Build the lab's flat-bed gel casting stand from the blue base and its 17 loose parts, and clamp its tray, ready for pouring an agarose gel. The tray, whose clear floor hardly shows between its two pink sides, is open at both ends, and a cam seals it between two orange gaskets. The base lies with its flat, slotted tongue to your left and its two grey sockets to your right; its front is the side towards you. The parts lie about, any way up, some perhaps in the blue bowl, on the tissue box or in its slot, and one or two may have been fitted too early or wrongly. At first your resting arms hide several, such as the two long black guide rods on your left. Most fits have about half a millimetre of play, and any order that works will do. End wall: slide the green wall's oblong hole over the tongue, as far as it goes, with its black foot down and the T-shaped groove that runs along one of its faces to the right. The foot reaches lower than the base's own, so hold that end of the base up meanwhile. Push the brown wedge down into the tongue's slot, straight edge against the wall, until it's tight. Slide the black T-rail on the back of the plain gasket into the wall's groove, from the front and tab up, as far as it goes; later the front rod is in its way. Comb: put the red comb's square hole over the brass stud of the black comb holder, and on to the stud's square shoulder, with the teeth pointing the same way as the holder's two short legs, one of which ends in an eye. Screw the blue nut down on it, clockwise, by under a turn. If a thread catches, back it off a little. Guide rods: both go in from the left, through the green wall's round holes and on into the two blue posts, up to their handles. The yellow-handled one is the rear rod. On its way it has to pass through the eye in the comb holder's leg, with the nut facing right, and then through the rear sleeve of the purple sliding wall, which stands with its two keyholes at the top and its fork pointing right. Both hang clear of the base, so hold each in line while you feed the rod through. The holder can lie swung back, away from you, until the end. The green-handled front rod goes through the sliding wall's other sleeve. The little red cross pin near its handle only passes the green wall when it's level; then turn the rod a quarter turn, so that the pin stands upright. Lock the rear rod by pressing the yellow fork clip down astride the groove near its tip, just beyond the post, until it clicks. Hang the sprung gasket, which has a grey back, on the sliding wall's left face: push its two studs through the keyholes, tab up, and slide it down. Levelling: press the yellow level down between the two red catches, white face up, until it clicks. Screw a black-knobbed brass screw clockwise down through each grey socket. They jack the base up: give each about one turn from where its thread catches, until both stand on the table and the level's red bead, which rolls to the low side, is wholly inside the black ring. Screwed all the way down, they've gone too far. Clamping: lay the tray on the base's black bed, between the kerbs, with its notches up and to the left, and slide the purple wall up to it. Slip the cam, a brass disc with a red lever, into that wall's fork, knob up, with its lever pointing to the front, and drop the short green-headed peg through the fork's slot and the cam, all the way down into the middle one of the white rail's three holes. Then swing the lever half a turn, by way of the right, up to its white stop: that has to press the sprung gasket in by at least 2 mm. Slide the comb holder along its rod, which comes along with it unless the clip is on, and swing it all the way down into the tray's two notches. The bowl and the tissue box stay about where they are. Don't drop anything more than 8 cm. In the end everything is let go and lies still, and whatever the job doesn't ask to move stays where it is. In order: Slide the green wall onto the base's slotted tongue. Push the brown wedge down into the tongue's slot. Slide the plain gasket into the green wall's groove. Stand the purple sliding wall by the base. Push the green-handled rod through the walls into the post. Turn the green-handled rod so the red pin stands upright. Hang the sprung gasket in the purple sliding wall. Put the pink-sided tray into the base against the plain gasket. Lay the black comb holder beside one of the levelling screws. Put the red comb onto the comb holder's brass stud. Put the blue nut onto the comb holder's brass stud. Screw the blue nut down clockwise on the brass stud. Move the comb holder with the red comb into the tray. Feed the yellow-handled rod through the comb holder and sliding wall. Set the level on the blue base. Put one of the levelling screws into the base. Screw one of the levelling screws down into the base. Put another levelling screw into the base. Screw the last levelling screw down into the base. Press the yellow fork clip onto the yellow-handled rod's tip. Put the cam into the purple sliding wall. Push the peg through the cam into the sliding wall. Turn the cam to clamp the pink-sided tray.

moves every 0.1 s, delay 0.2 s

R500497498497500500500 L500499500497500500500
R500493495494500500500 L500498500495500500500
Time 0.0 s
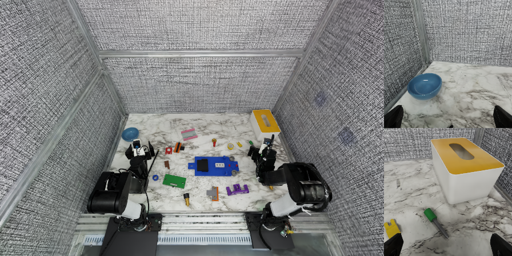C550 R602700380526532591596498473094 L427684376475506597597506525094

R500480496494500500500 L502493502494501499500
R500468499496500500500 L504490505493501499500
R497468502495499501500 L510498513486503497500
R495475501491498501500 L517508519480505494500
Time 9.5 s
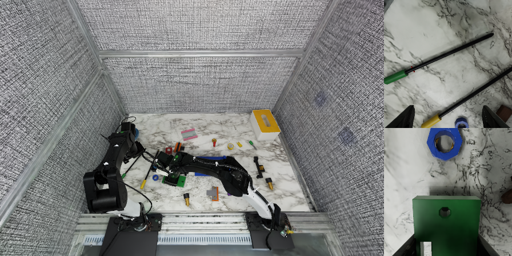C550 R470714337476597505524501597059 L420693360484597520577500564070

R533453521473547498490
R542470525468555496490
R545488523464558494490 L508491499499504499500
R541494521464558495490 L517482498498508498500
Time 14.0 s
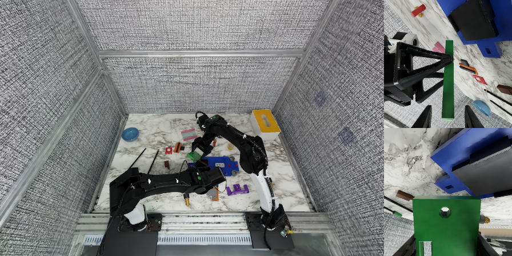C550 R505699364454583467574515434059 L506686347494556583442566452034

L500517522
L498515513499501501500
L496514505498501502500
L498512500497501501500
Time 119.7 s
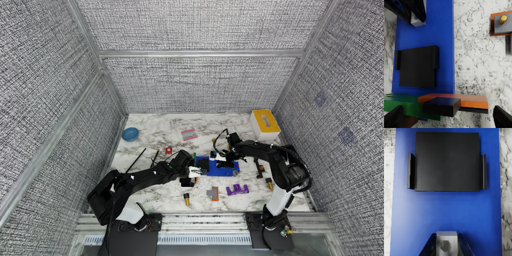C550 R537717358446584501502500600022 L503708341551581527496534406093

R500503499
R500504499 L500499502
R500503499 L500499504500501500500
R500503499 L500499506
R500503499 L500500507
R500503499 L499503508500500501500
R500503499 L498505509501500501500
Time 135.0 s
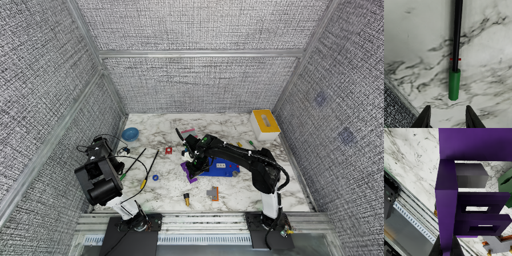C550 R495699330465588469576546546008 L396710343496600498590503456036

R490508497499500504493 L502502497
R491501498499499505493 L503502497
R489496499500499505493 L503502496
R489495499500499505493 L503502496
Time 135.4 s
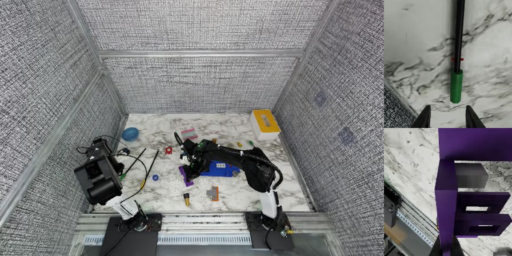C550 R493705330464587467577547542008 L396711343496600499589503455036

R489495499500499505493 L504502496
R489495499500499505493 L503502497
R490496499499499504493 L503501497
R493496499499500503493 L502500498
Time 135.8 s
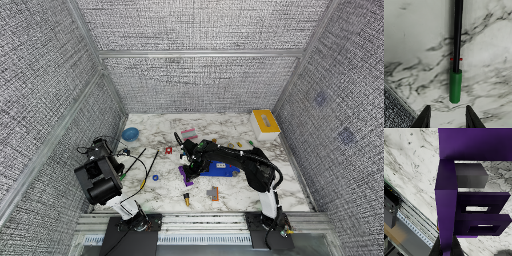C550 R492705330463587468576548543008 L396711342496600498589502455036

R495497500 L502500499
R496498501 L502500499
R497498501
R498499501
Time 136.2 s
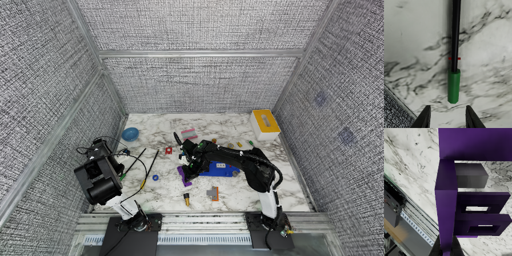C550 R491704329461586467575551542008 L396711342498600498589501455036

hold
hold
hold
hold
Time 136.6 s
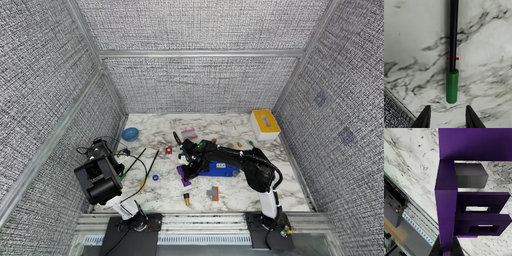C550 R490704329460586467575551542008 L397711342498600498589501455036

hold
L500512502502501501500
L500524504503501503500
L500531503502501502500
L497529506503501503500
L495518507503500503500
L496510506502500502500
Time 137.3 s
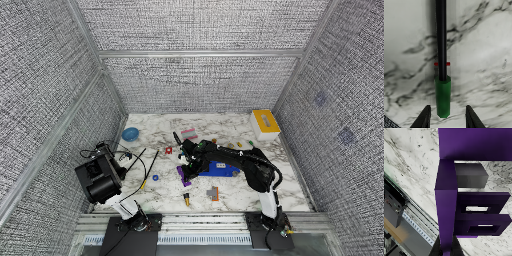C550 R490704329460586467575551542008 L398721339500600496589498455036

L496503506502500502500
L496501505
L497500505502501502500
L497500505502501502500
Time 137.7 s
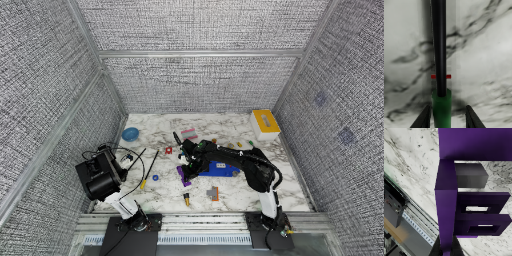C550 R490704329460586467575551542008 L398722340500600496589498455036

L497500505502501502500
L497500505502501502500
L497500505502500502500
L497500504
L497500503
L497500503
L497500503
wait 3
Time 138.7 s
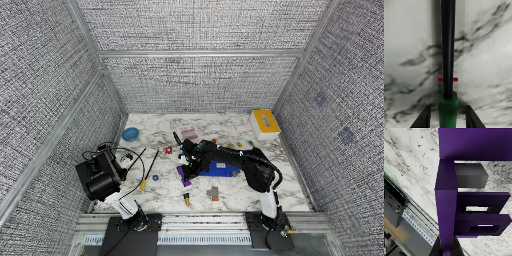C550 R490704329460586467575551542008 L397722341498600498589501455036

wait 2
R507487500499501496493 L500500499499500500464
R513474499498502491493 L500500499500500500464
R525455506501506484493 L504488496498503499485
R537444511503510477493 L509476493496505497486
